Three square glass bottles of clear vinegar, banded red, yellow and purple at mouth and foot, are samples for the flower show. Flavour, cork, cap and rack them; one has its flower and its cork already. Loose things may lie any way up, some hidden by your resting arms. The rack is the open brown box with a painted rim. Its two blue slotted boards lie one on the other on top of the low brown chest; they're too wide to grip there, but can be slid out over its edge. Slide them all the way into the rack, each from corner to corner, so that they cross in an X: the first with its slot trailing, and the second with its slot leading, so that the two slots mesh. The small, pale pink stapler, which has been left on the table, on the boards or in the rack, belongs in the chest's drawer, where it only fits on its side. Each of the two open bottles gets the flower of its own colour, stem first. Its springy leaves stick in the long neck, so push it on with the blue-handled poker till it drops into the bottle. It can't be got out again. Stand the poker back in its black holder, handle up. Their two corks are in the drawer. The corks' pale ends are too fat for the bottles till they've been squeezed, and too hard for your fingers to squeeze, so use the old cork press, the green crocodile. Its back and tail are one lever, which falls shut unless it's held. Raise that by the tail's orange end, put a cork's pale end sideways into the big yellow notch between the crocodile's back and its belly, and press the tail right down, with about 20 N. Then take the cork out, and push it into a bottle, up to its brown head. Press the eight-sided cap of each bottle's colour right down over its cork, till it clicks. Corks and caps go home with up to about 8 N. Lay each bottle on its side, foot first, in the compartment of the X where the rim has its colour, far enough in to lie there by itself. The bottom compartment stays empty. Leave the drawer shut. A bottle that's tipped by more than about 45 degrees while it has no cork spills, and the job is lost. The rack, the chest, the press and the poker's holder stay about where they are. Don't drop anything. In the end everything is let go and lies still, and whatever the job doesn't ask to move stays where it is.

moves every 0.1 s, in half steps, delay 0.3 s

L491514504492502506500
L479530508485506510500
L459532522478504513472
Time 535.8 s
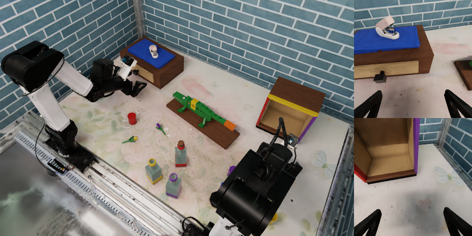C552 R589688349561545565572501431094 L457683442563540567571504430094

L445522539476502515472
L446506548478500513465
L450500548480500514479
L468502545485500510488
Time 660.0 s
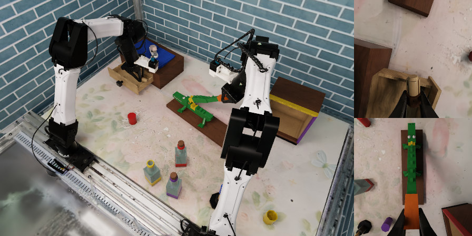C552 R539658387470591527569501572018 L463685439529595486470495405019

L616458422467410457490
L623456425463412455490
L627458427456418455490
L628460428450422454490
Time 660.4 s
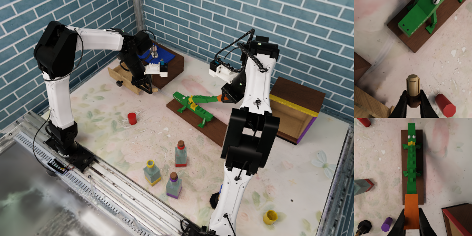C552 R539658387470591527569501572018 L473686423540591487507483402019

L624462433447430457490
L621462436445438458490
L607464451447452464490
L594472460451464469490
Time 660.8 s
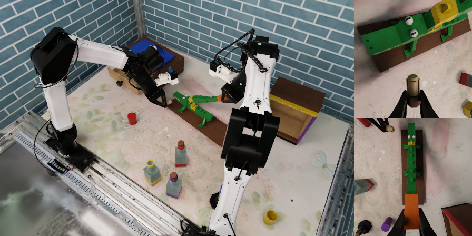C552 R539658387470591527569501572018 L488689407553584485540460417019

L565484481458476479490
L543486494466484483490
L536478513481492484490
L541472530496498483490
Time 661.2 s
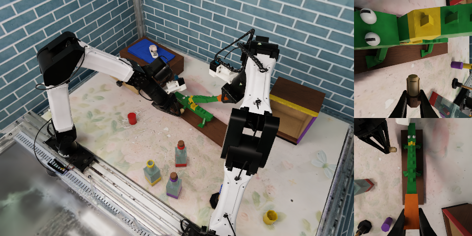C552 R539658387470591527569501572018 L501691396564573478554436445019

L547464538504500482490
L549454544508500480490
L538456532506500481490
L526460523506502484490
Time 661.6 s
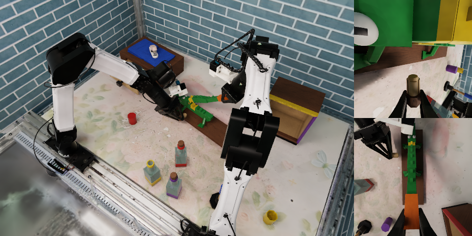C552 R539658387470591527569501572018 L503694396564572473557432453019

L519466516505502487490
L519464516505502487490
L519464516504502485490
L519464516506502484490
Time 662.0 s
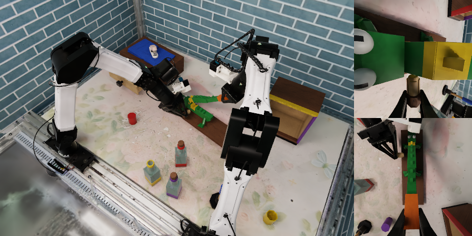C552 R539658387470591527569501572018 L506693398566571475556432453019

L518468514505502487490
L515474511506502488490
L513478508506502491490
L508484504504502492490
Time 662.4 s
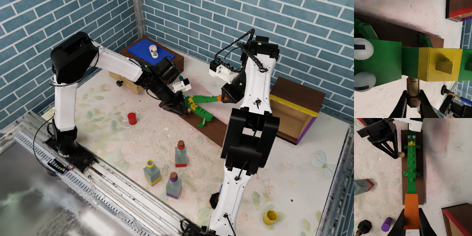C552 R539658387470591527569501572018 L507692399567570474555431453019

L504490502
L501492502
L500494500
L498496501
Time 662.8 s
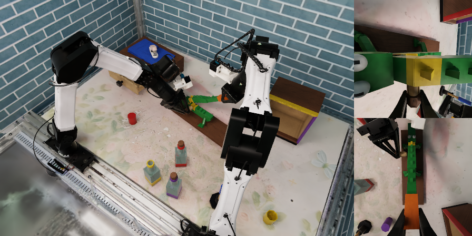C552 R539658387470591527569501572018 L508690400569568475552429452019

L497496500
L497496500
L497496500
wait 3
L498502497
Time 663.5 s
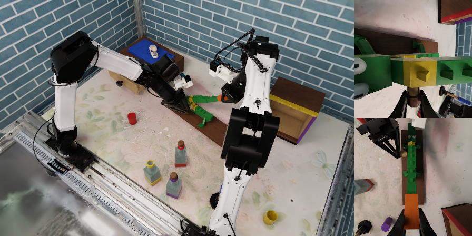C552 R539658387470591527569501572018 L509689401570567475551429451019

L498504497
L498504497
L494504499498500504490
L494504502496502505490
L497502507
L503500510
L507498510
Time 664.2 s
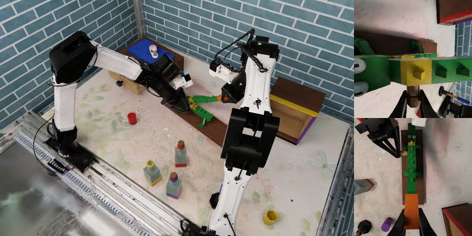C552 R539658387470591527569501572018 L509688401570567475551429451019

L508502504
L503510500
L502514499
L502512499
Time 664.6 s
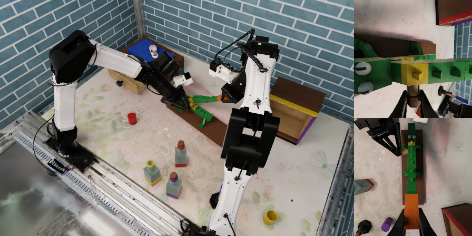C552 R539658387470591527569501572018 L509687402570567475550429451019

L503512500
L503514500
L500516500
L499516498
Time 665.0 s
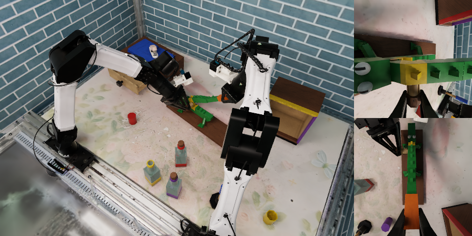C552 R539658387470591527569501572018 L509686402570567475550429451019

L499510498
hold
hold
hold
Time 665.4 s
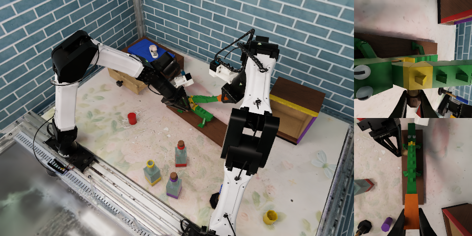C552 R539658387470591527569501572018 L509688402569568474551429452019

L505500507
L512502514
L519500520
L520500525502500499490
L510500517
L501500509
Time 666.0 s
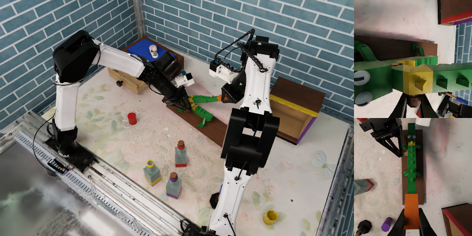C552 R539658387470591527569501572018 L511688403569568474551429452019

hold
hold
hold
R518518494499502491490 L497506500
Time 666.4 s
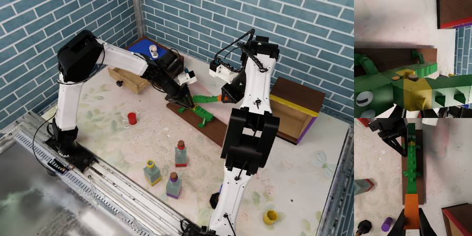C552 R539658387470591527569501572018 L513688406569567474551429451019

R538534488494502482490 L498510501
R553566477489502474490 L498510501
R564594466481504467490 L498510501
R561612462474502464490 L498510501
R555620461469500463490 L497510502
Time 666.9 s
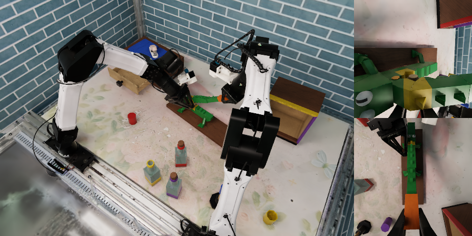C552 R540659387471591528570500572018 L512688405569567474550429451019

R547616459465500468490 L498510504
R546628448459500470490 L497508502
R547652432449500470490 L497506502
R547674418439500470490 L497506502494496499490
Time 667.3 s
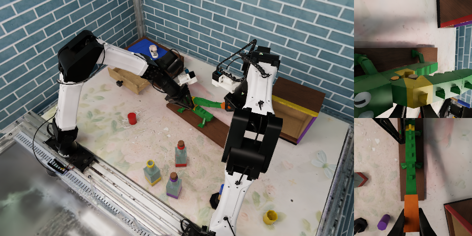C552 R543666383475593525570500572018 L513688405569568474550430450019

R544686407433500472490 L497504502490496497490
R541696395425500475490 L495504503490496497490
R535692394425500477490 L497504502489498495490
R533692388424500480490 L497502502489498495490
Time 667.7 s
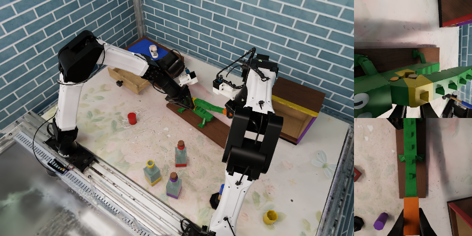C552 R546673381479596520570500572018 L513689405568570476551432447019

R523692391428498482490 L497502502485498493490
R511688394435498488490 L496500501481498491490
R503682390434498490490 L496498501477498489490
R498684384431498493490 L496498501474498487490
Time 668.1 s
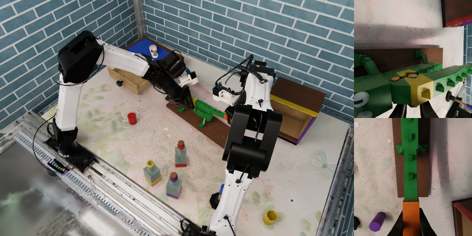C552 R547680379482597515569502572018 L513689405566573481554437444019

R498680384431498493490 L496498501474498487490
R499676385432498494490 L497496500474498487490
R499676385432498494490 L497496500472498485490
R499674385432498494490 L496496501472498485490
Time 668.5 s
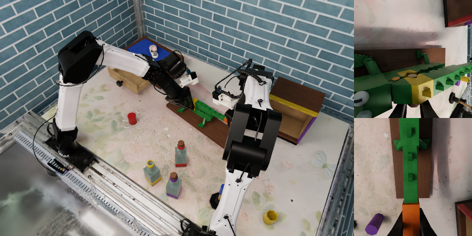C552 R548684379483598514569502572018 L513689405565574483555439442019

R498674386432498494490 L497496500472498485490
R499674385432498494490 L497496500472498485490
R499660398439498494490 L496496501472498485490
R496648412448498495490 L497496500472498485490
R498616435460500496490 L497496500472498485490
R500586458474500494490 L497496500472498485490
R501562474484500494490 L497496500472498485490
R502546489491500494490 L497496500471498486490
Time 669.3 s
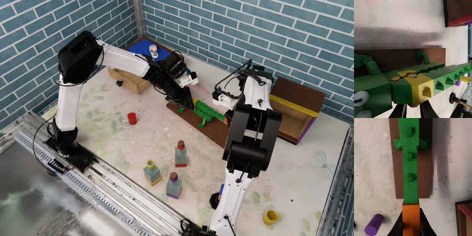C552 R548684379483598514570501572018 L513689405564575483555439442019

R503542490491500494490 L497496500471498486490
R505534494493500493490 L497496500472498485490
R505536494493500493490 L497496500471498486490
R505536494493500493490 L497496500472498485490
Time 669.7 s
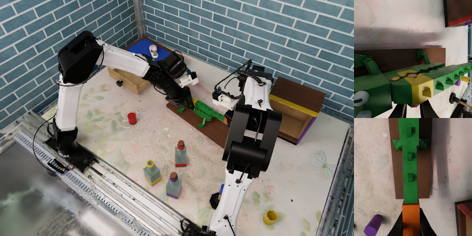C552 R548684379484598515570501572018 L513689405564575483555439442019

R505536494493500493490 L497496500472498485490
R505536494493500493490 L497496500471498486490
R505536494493500493490 L497496500472498485490
R505536494493500493490 L497496500472498485490
R505536494493500493490 L497496500472498485490
R505536494493500493490 L496496501471498486490
R505536494493500493490 L497496500472498485490
R505536494493500493490 L497496500472498485490
R505536494493500493490 L497496500471498486490
R505536494493500493490 L496496501471498486490
R505536494493500493490 L496496501472498485490
R511548477484500492490 L497496500472498485490
R514560461473502490490 L496496501471498486490
R517584434457500489490 L497496500471498486490
R519608410443500489490 L496496501472498485490
R520628390430500488490 L496496501472498485490
R520648370420500488490 L497496500472498485490
R520656366417500488490 L497496500471498486490
R521660364419500489490 L496496501471498486490
R514672368423500491490 L496496501471498486490
R503686370425498495490 L497496500471498486490
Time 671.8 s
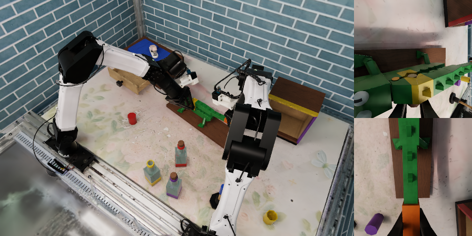C552 R548684379484598513569502572018 L513689405564575483555440442019

R499694361423498496490 L497496500471498486490
R493702353419496496490 L497496500471498486490
R493702353419496496490 L497496500471498486490
R493700353419496496490 L497496500471498486490
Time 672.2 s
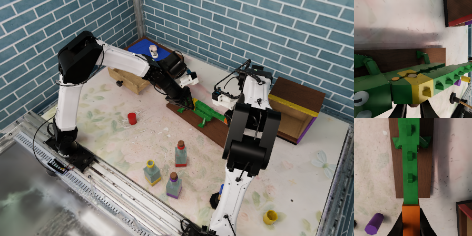C552 R548685379484598512569502572018 L513689405564575483555440442019

R493700353419496496490 L497496500471498486490
R493696353419498496490 L497496500470498485490
R493694353419496496490 L497496500468498486490
R493694353419498496490 L497496500468498486490
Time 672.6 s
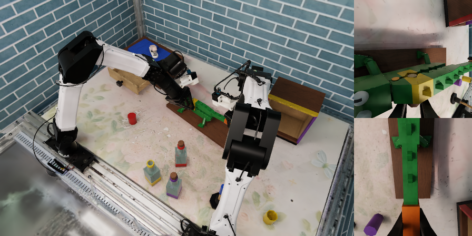C552 R548685379484598512569502572018 L513690405564575484555440441019

R491680364426498499490 L497496500468498486490
R491668374431498500490 L497496500467498484490
R493642397443498499490 L497494500467498484490
R493614421456498500490 L497494500467498484490
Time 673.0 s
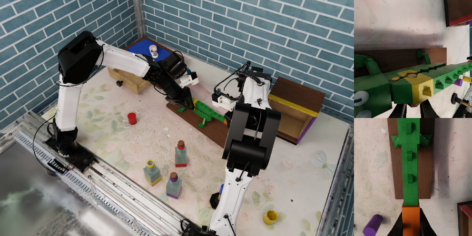C552 R548686379485598512569502572018 L513690405564575484555441441019

R495584445470500499490 L497494500467498484490
R498554467482500498490 L497494500467498484490
R499544478489500498490 L497494500467498484490
R500530490493500497490 L497494500467498484490
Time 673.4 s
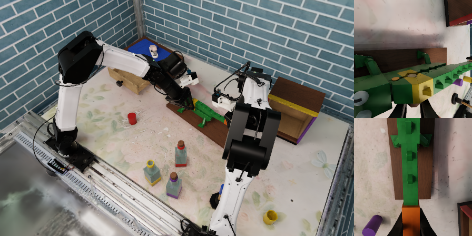C552 R548686379485598512569502572018 L513690405564575484555441440019

R503524493495500496490 L497494500467498484490
R503516498498500497490 L497494500467498484490
R505518497 L497494500467498484490
R505518497 L497494500467498484490
R503518498 L497494500467498484490
R503518498 L497494500467498484490
R505518497 L497494500467498484490
R505518497 L497494500467498484490
R503518498 L497494500467498484490
R505518497 L497494500467498484490
R503518498 L497496500467498484490
R503518498 L497494500467498484490
R505520497 L497494500467498484490
R505520497 L497494500467498484490
R505520497 L497494500467498484490
R508532477487502495490 L499498498483500493490
R511546457477502492490 L502500496500502500490
R516572430459502490490 L502500496
R518598401443500489490
R519622378429500489490
R521644357416500489490
